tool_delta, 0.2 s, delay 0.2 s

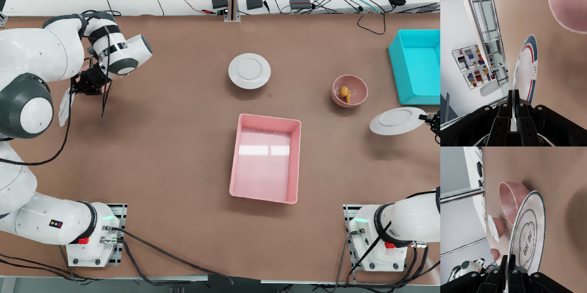R 693 865 388, -79 41 46, 20 87 -45, 6. L -568 857 505, -88 39 -27, 44 89 -13, 6. Camera 1046, -2 95 32, 100 2 0

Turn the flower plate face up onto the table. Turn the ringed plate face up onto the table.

R493495478496498503494 L482498499492494504494
